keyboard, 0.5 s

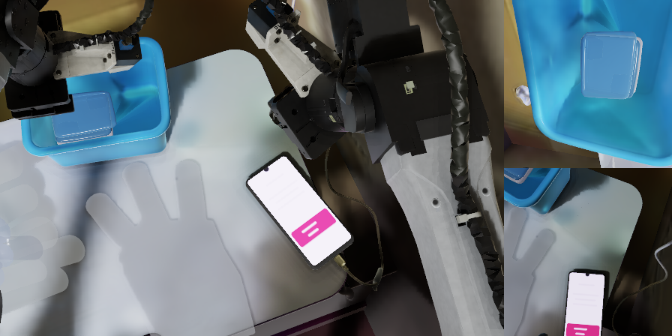R 52 615 310, -34 86 39, 75 -1 66, 45. L -232 692 381, -6 96 28, 17 28 -94, 69. Camera 878, 1 93 36, 100 -1 0

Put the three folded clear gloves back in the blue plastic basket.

L> d1 f1 s1 x1
